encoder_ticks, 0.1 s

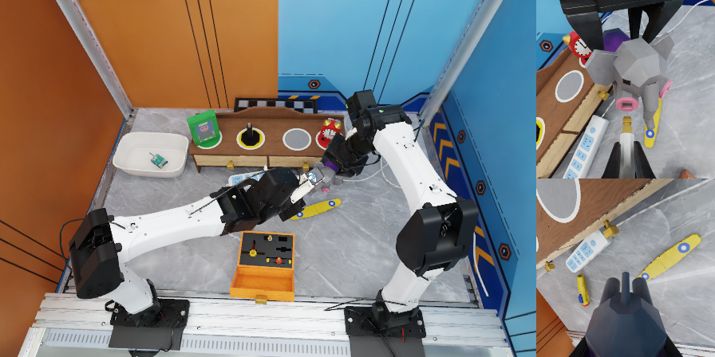R joints 13 101 99 -73 -19 44, 351 -160 209, 15 38 -92, -43 -81 -40, 47. L joints -61 92 72 -17 -18 13, 275 -75 217, 64 -50 -58, -75 -54 -37, 12. Camera -134 -26 905, 54 4 -84, 4 -100 -2
2199,3196,3172,1212,1831,2546,47,1352,3091,2864,1858,1839,2199,12

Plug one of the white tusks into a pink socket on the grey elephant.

2199,3196,3172,1212,1831,2546,0,1352,3087,2862,1878,1847,2198,0
